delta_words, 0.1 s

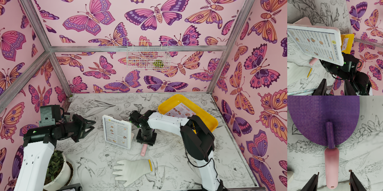R 29 803 400, 1 100 -1, 96 -1 -27, 43. L -223 579 379, 56 58 59, 32 -81 49, 24. Camera 852, 1 71 70, 100 -2 0

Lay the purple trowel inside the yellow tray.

R left 7 down 14 near 2 tipaway 0 open 1 L right 0 open 1
